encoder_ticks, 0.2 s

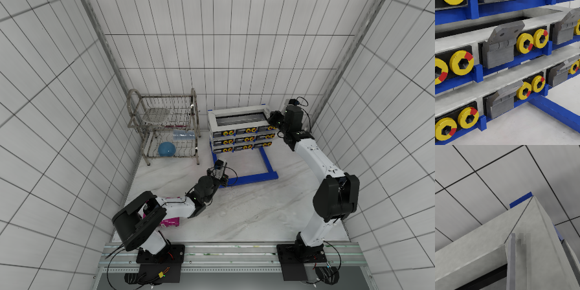R joints 8 102 92 -6 -1 34, 555 -219 325, 95 15 -28, -2 -85 -53, 4. L joints -47 88 31 56 -16 0, 329 17 209, 86 -51 -2, -51 -86 0, 0. Camera -115 57 887, 64 0 -77, 0 -100 0
2134,3207,3093,1982,2031,2433,4,1511,3044,2406,2681,1862,2048,0

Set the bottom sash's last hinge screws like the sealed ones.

2133,3206,3086,1987,2032,2437,0,1509,3045,2406,2688,1855,2047,0
